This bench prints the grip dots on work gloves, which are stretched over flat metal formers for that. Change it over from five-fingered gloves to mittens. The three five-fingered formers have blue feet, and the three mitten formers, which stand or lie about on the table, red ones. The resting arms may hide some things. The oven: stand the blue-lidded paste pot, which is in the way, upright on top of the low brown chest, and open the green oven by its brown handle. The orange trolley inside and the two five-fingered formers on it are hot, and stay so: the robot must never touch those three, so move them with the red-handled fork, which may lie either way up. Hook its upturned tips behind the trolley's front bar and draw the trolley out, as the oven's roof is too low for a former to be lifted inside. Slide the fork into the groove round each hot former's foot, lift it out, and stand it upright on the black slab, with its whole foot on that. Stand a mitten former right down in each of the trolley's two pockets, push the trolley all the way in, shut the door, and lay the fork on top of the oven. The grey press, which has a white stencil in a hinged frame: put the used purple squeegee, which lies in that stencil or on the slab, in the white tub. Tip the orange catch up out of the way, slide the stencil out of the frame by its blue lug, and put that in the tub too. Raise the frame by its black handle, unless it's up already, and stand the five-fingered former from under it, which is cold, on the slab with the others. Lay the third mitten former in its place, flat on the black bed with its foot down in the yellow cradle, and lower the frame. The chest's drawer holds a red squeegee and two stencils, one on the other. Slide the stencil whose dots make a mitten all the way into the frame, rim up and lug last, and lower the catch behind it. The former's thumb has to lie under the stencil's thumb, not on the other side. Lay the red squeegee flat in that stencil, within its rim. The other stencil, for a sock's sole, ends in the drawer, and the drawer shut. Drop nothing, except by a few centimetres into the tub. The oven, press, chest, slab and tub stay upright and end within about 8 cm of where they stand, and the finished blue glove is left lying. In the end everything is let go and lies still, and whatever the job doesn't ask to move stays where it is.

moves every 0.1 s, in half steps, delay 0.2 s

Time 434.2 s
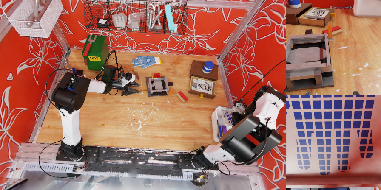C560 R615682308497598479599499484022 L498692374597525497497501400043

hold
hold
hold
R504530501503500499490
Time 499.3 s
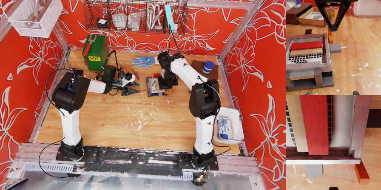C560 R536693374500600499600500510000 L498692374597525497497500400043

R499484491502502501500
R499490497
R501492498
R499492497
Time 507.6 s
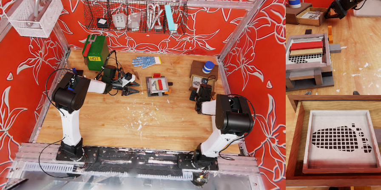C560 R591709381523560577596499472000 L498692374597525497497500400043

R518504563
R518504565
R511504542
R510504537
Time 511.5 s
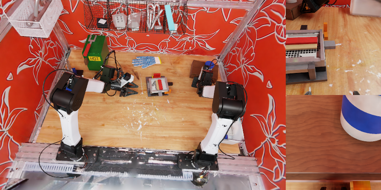C560 R597708403521561576596499473028 L494691372596527495497494400043

R457458398459488507522 L397472479470430532514
R450472394453486507507 L395486479464422536500
R446474393451484508500 L389490479462416538500
R445464396454484510500 L383496478461414539500
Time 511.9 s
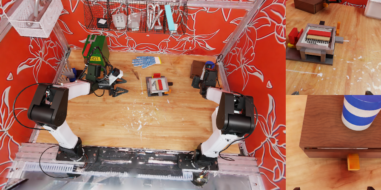C560 R593695392519566573597498476069 L479680370592536516521489403068

R444462392454482510500 L377494477460412541500
R445464384452482509500 L374494473460410541500
R443454379451480508500 L371496468460410541500
R439444375451480508500 L371490468463410540500
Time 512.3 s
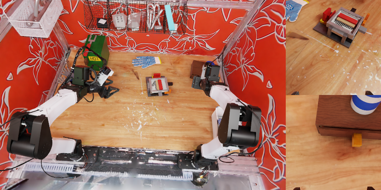C560 R587687383513576564598498482069 L464674367572554543559484421068

R452448407466484507500 L373474471470412538500
R463462434479488505500 L375464470472414537500
R478490448484492505500 L393462474478426533500
R482504454484494505500 L410464479484436528500
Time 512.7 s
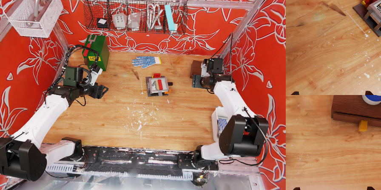C560 R582676376507583556599498490069 L450671363545570556585487449068

R483504458486496504500 L439470492491456520500
R485500463489496502500 L460472505499472515500
R486500466490496503500 L474480508501482509500
R486498466490496503500 L485488507502490507500
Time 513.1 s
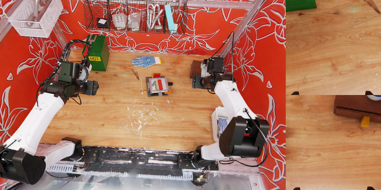C560 R581675373506584553600498492069 L437664361516579559598496479068

R486498466490496503500 L488492504501492504500
R486498466490496503500 L492492504502494505500
R486498466490498503500 L492490504503496503500
R488498468490498503500 L494490504
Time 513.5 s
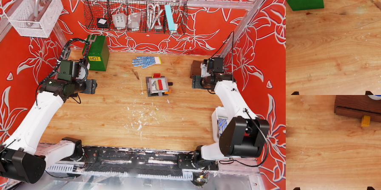C560 R581675373506585553600499492069 L435663361512579560598498483068

R489496471493498502500 L494490504
R488496473493498502500 L494490504
R490496475495498502500 L494490504
R490496473495498502500 L494490504
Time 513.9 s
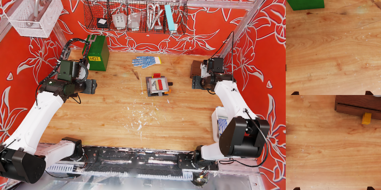C560 R580675372505585552600499492069 L435663361512579560599498483068

R490496475495498502500 L494490504
R490496475495498502500 L494492504
R490496475493498502500 L497494503
R491496476493498502500
R491496476493498502500
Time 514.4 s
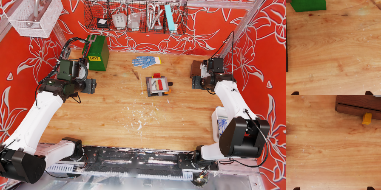C560 R580675372505585552600499493069 L435662362511579561599499484068

R491498476493498502500
R490500473493498502500
R490500473493498502500
R491498478
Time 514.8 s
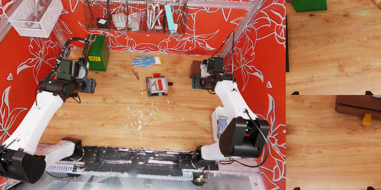C560 R580675372505585552600499493069 L435662362510579561599499484068

R492500480
R493500483
R493500483
R493500483
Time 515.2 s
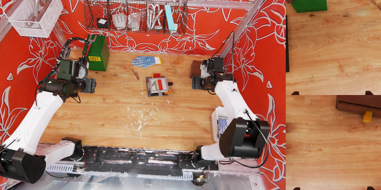C560 R580675371505586551600499493069 L435662362510579561599499484068

R493500483
R493500483
R493500483
R494500485
R496500488
R498504493
R499504496
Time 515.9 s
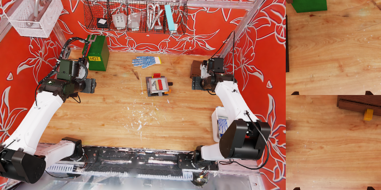C560 R579674370504586550600499493069 L435662362510579561599499484068

R499504497
R499504497
hold
hold
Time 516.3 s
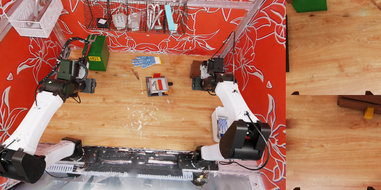C560 R579674369504587550600499494069 L435662362510579561599499484068

hold
hold
hold
hold
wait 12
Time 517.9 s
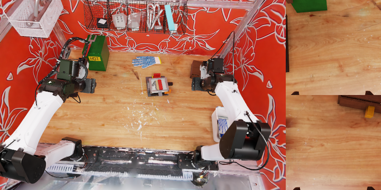C560 R579675369504587549600499494069 L435662362510579561599499484068

done
